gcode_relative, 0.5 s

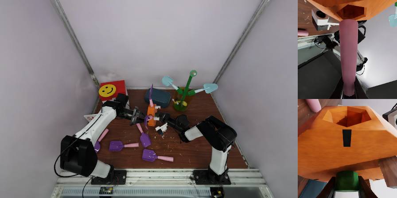R 364 2 120, 57 82 -6, -14 17 97, 32. L 257 78 248, -16 -95 -27, 71 -30 64, 17. Camera -49 63 800, 64 1 -77, 0 -100 -1

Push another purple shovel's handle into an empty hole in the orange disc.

T1 G91 G1 X0.6 Y-0.2 Z0.8 A0.1 B0.0 C-0.2 S0.0
T2 G91 G1 X5.6 Y-1.1 Z-6.5 A0.0 B0.0 C0.0 S0.0
